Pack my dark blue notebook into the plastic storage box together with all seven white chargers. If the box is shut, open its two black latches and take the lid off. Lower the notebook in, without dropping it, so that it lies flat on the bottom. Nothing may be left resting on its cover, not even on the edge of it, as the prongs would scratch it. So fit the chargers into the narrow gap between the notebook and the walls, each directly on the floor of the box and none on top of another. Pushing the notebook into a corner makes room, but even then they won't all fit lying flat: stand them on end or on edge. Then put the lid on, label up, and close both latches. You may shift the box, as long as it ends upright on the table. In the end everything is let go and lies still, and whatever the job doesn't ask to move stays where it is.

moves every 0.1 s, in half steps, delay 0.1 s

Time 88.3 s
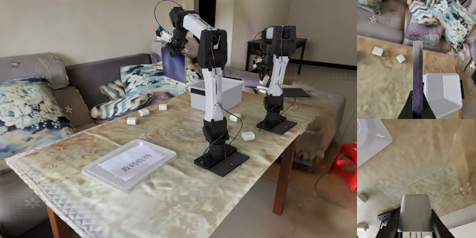C523 R624600621500600500594500535042 L495559588479572566555453569010

L555484574513508488491
L546488557511506491491
L547490556512506489491
L551490557512506489491
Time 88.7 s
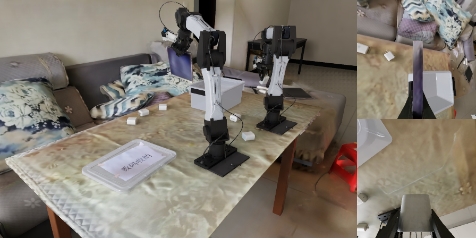C523 R624600621500600500594500535042 L503560597484571569555448566010

L563488567513508488491
L551490551509506489491
L552492550509506489491
L557490551510506488491
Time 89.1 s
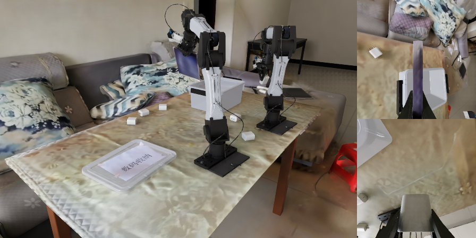C523 R624600621500600500594500535042 L512561605490569571555444562010

L568490558512508486491
L558492547510508488491
L559496545509508487491
L562496545509506487491
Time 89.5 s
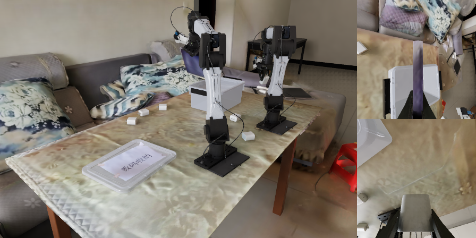C523 R624600621500600500594500535042 L521563612497567574554439558010

L574496552509508487491
L561496542508508488491
L564496539508508488491
L566496540509506487491
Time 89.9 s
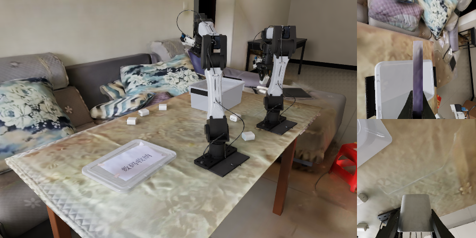C523 R624600621500600500594500535042 L531565618503567574553436555010

L575496545510506485491
L561496533508506488491
L562502529506506487491
L562500532508506488491
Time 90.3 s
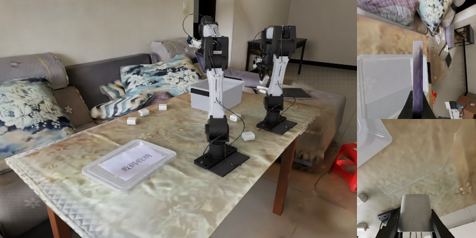C523 R624600621500600500594500535042 L542568623509565576552432552010

L555498528506506490491
L554514523502506488491
L548516520502506491491
L538514517502504491491
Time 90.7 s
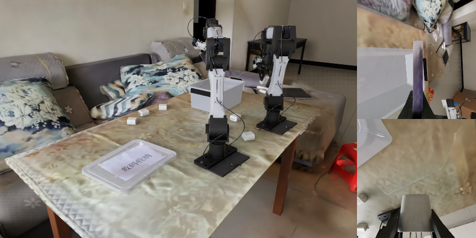C523 R624600621500600500594500535042 L549569627513562577550428549010

L535524511498504493491
L532532509495504493491
L528530511497504495491
L522526508497504495491
